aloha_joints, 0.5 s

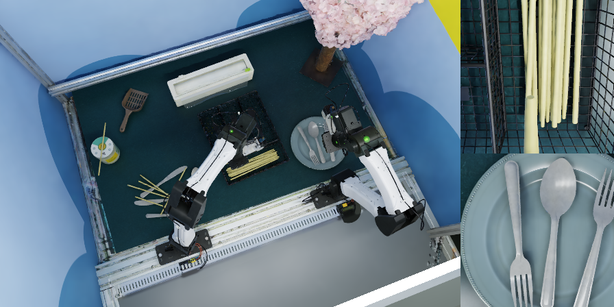R joints 7 47 58 -78 3 7, 164 -293 189, 39 0 -92, 0 -100 0, 22. L joints -50 105 90 -72 2 35, 219 29 124, 0 -6 -100, -100 -7 0, 3. Camera -124 168 1364, 28 -10 -95, -33 -94 0
[-0.875, 1.825, 1.576, -1.261, 0.039, 0.610, 0.04, 0.126, 0.824, 1.005, -1.362, 0.052, 0.115, 0.24]

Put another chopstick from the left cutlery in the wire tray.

[-1.076, 2.356, 2.227, -1.438, -0.008, 0.409, 0.00, 0.126, 0.824, 1.005, -1.362, 0.052, 0.115, 0.25]
